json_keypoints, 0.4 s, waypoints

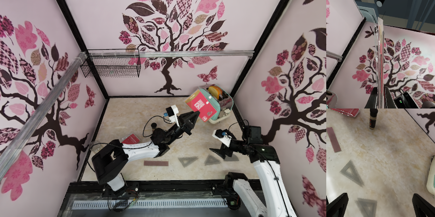R 183 -217 224, 50 59 -63, 84 -50 20, 91. L 231 -87 419, 39 -71 58, -91 -18 38, 9. Camera -129 64 881, 64 -1 -76, -2 -100 -1
{"right": {"points": [122.9, -288.1, 299.6, 136.2, -189.3, 212.7, 229.7, -245.1, 234.5]}, "left": {"points": [184.8, -1.8, 348.5, 218.4, -89.9, 424.1, 244.6, -84.7, 413.1]}}

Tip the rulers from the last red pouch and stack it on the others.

{"right": {"points": [138.1, -310.8, 326.1, 173.5, -216.8, 239.9, 243.9, -303.5, 246.9]}, "left": {"points": [183.6, -5.6, 348.5, 225.0, -96.3, 416.1, 238.6, -81.6, 424.2]}}
